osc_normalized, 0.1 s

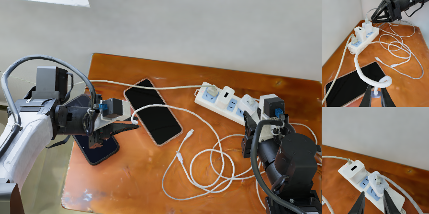R 393 -140 97, 84 28 -47, 31 -95 -2, 26. L 337 119 110, 18 -89 -41, -98 -21 2, 12. Camera 165 35 846, 28 4 -96, 13 -99 0

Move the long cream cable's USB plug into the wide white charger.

[-0.062, -0.015, 0.029, 0.000, 0.000, 0.005, 0.44, 0.045, -0.070, 0.018, 0.003, -0.008, 0.018, 1.00]
